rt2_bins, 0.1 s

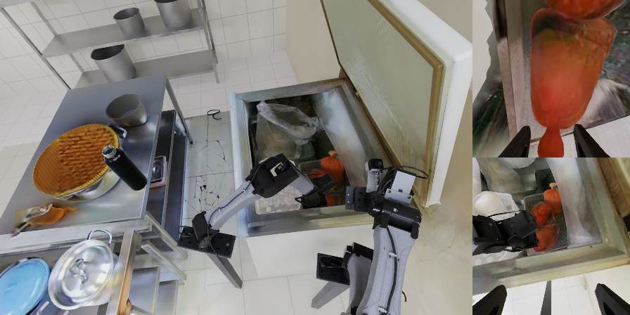R 193 -253 529, 63 8 -77, 12 -99 0, 92. L 294 -151 170, 10 -26 -96, 31 -91 28, 46. Camera -220 -49 1243, 55 25 -80, 24 -96 -14

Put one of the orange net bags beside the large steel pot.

0 128 128 128 128 128 128 0 128 127 127 128 128 128 129
